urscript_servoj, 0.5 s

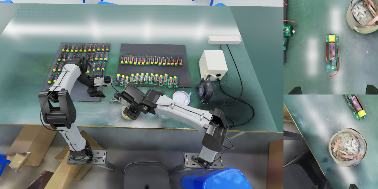R joints 62 105 93 -52 0 0, 210 84 168, 21 39 -90, 88 -48 0, 35. L joints 4 107 87 -74 33 95, 341 242 132, -1 -54 -84, -100 0 1, 70. Camera -105 9 911, 48 2 -88, 3 -100 -1
servoj([1.0887, 1.8255, 1.6226, -0.9099, 0.0073, 0.0077]) # right
rq_move(157) # right
servoj([0.0748, 1.8724, 1.5269, -1.2884, 0.5758, 1.6593]) # left
rq_move(62) # left

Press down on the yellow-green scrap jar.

servoj([1.0887, 1.8317, 1.6305, -0.9155, 0.0019, 0.0071]) # right
rq_move(154) # right
servoj([0.0759, 1.8757, 1.5311, -1.2921, 0.6107, 1.6634]) # left
rq_move(60) # left
